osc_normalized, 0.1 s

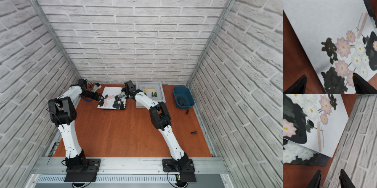R 538 101 109, 57 56 -61, 49 36 79, 33. L 511 316 64, 33 -45 -83, -47 -84 28, 76. Camera -45 -57 802, 63 -1 -78, 0 -100 1

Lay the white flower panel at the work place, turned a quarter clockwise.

[0.000, 0.001, -0.018, -0.011, -0.010, 0.013, 0.32, 0.000, 0.000, 0.000, 0.000, 0.000, 0.000, -0.59]
